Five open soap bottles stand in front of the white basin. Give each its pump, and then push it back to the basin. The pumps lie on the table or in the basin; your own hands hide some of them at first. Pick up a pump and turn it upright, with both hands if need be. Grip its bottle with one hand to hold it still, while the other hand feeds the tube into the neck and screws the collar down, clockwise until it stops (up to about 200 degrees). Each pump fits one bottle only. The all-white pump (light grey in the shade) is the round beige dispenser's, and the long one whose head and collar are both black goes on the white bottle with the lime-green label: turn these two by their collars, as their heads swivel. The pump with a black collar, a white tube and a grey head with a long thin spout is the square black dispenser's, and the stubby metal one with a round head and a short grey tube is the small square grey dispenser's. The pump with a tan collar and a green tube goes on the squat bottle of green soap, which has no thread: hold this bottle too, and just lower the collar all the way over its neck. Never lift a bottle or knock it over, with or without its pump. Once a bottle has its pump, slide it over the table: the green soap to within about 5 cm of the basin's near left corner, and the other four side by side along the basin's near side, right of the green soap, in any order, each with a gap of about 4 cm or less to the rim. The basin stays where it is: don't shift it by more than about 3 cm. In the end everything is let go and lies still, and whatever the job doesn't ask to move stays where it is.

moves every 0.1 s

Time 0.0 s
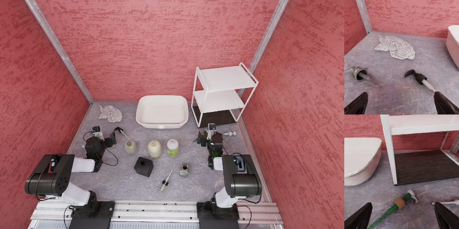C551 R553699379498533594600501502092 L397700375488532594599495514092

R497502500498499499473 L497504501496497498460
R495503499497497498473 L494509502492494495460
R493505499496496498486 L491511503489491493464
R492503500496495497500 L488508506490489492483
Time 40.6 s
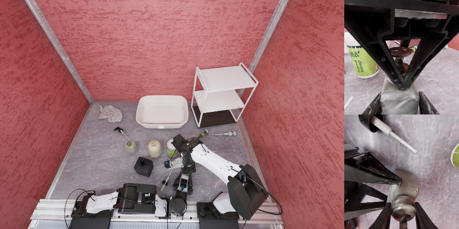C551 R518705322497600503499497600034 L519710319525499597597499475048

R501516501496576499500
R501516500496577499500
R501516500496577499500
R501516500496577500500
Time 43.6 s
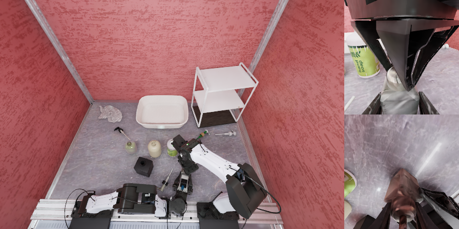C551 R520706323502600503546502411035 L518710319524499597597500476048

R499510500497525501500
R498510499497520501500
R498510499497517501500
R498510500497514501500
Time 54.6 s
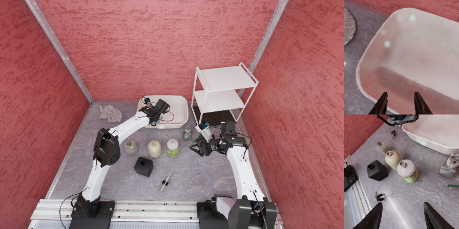C551 R525672342426559533560536571060 L464690404474571566591495541037

R471504481494484508500 L466504487485496490500
R471503480494483507500 L464506484484496490500
R472504480493484507500 L467504484485496491500
R472504481493484507500 L467504484485495490500
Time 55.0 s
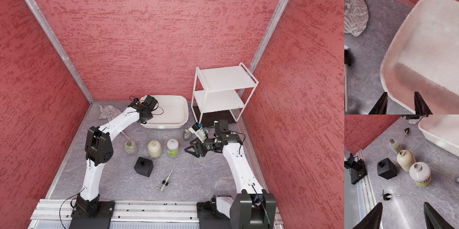C551 R518672339420556521548539579060 L451692401476582552587494548037

R472504480493484507500 L467505482485495490500
R473503480493484507500 L468506481485495491500
R474502479493484508500 L467506480485494491500
R474502478493484508500 L467506480486494490500
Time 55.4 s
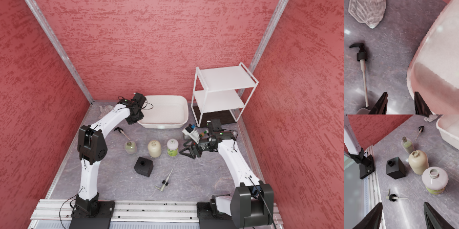C551 R510673336415552509534541585060 L438694397480590538583495556037

R475502478493485507500 L470506480486494491500
R474502478493484507500 L470509480486494491500
R475502479493484507500 L471510481487494491500
R477503480492485507500 L476511482488495491500
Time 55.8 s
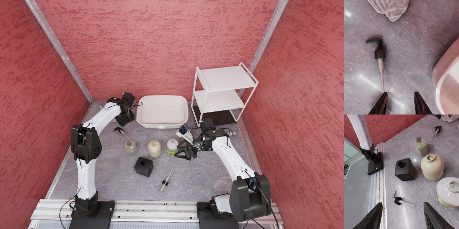C551 R504673333413549498521542588060 L427697394484595526577496563037

R480503480492487506500 L479510485490496493500
R482502480492488506500 L484509489493498494500
R484501481492489505500 L488508491494499495500
R486502482492490505500 L491507493495499496500
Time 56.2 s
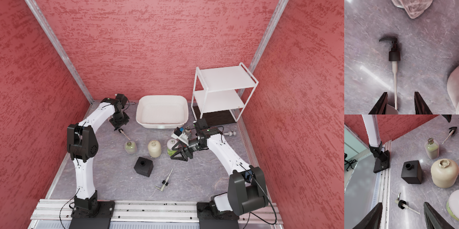C551 R498673330412545487508543590060 L418701390488598516572497569037

R489502484492492504500 L494504496497500497500
R490503484491493503500 L498506496497501498500
R490502485491494503500 L500509495497502499500
R490503484491494502500 L502510496498502499500
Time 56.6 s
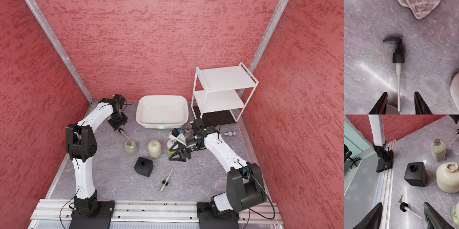C551 R496674328412543482502543590060 L416703389490599513571498570037

R490503485491494502500 L501511497
R490503486491494502500 L501510499499502499500
R491503487491494502500 L501507502
R494503488492495502500 L502503503
